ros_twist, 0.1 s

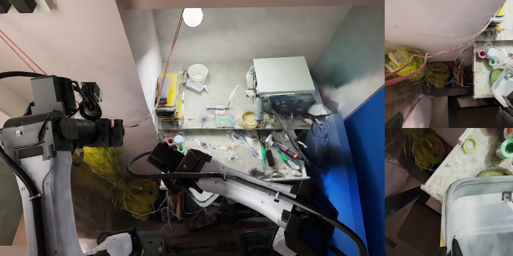R 201 85 77, 20 20 -96, 63 -78 -3, 4. L 272 265 273, 47 -3 -88, -2 -100 2, 92. Camera 6 26 784, 48 1 -88, -1 -100 -2

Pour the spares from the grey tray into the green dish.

right_twist: {linear: {x: 0.001, y: 0.048, z: 0.032}, angular: {x: 0.15, y: 0.33, z: -0.41}}
right_gripper: {position: 0.000}
left_twist: {linear: {x: 0.000, y: 0.000, z: 0.000}, angular: {x: 0.00, y: 0.00, z: 0.00}}
left_gripper: {position: 0.092}
